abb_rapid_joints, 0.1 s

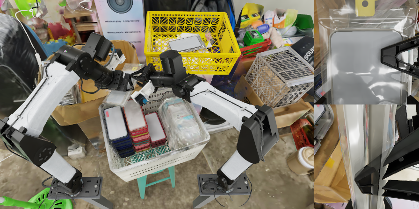R joints 38 92 78 -8 -25 -105, 339 52 984, 39 86 -33, 6 34 94, 26. L joints -29 92 107 -76 13 -14, 300 96 976, 29 -42 -86, -38 -87 30, 81. Camera -170 -26 1528, 57 -1 -82, -2 -100 0
T_ROB_R: MoveAbsJ [38.4,91.9,77.8,-7.9,-25.5,-104.9], vmax, fine, tool0;
T_ROB_R: g_MoveTo 26.2;
T_ROB_L: MoveAbsJ [-29.2,92.4,106.9,-76.4,13.3,-13.5], vmax, fine, tool0;
T_ROB_L: g_MoveTo 81.4;

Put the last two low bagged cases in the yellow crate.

T_ROB_R: MoveAbsJ [38.4,91.5,77.8,-7.7,-26.0,-105.0], vmax, fine, tool0;
T_ROB_R: g_MoveTo 15.2;
T_ROB_L: MoveAbsJ [-29.2,92.4,106.9,-76.4,13.3,-13.6], vmax, fine, tool0;
T_ROB_L: g_MoveTo 71.0;
